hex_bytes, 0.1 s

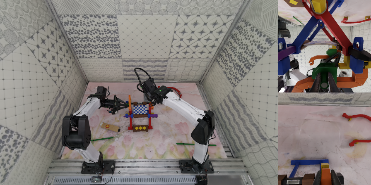R 81 662 515, -2 77 64, 100 -1 4, 18. L -83 674 443, 96 27 7, -7 0 100, 14. Camera 881, 0 77 64, 100 0 0

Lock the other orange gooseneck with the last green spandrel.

800800800800800800FFF800800800800800800FFF
